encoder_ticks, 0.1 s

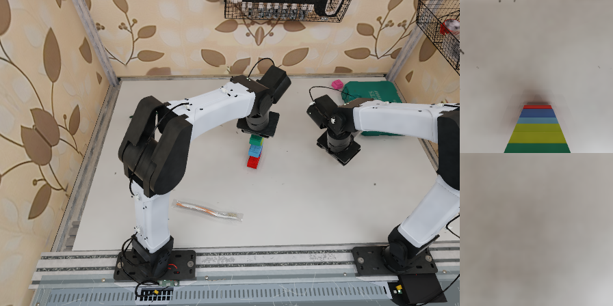R joints 27 99 62 -48 26 78, 311 -224 62, 27 -34 -90, -79 -62 0, 58. L joints -43 106 87 -47 -10 -21, 344 25 140, 40 -15 -90, -34 -94 1, 31. Camera -175 122 748, 58 -1 -81, -2 -100 0
2357,3175,2753,1505,2340,2940,58,1564,3250,3036,1515,1938,1810,31

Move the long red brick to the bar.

2357,3175,2753,1505,2340,2940,59,1562,3249,3031,1518,1935,1803,0
